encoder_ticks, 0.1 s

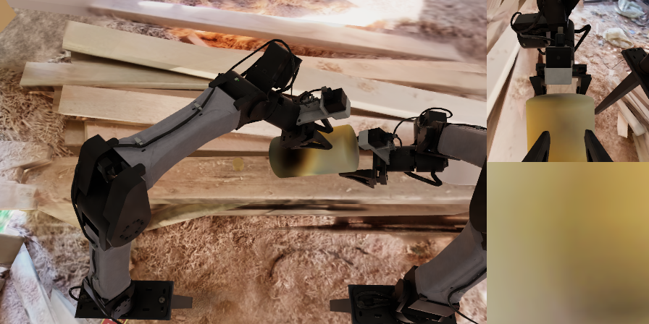R joints -12 107 55 -42 -68 -98, 310 -201 72, 16 92 -37, 99 -16 3, 71. L joints -42 119 104 -36 45 40, 308 -136 184, -15 -81 -56, -99 17 2, 37. Camera -8 -5 763, 41 6 -91, 2 -100 -5
1911,3271,2671,1568,1278,937,71,1570,3400,3227,1642,2563,2508,37

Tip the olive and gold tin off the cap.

1900,3286,2699,1483,1308,880,71,1559,3425,3234,1673,2535,2478,36
